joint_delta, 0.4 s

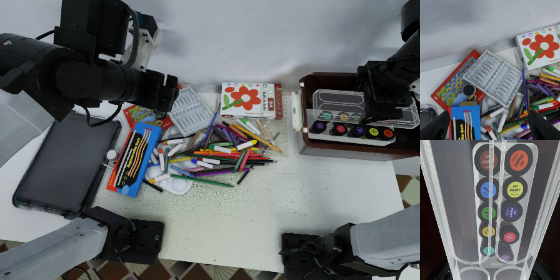R joints -12 106 87 -73 2 81, 329 -315 123, -2 -2 -100, -100 5 2, 81. L joints -15 70 61 -48 0 0, 304 157 197, 53 -14 -84, -26 -97 0, 88. Camera 50 2 557, 36 8 -93, 8 -100 -5

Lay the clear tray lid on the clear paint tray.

R506524451546492501490 L500500500500500500499
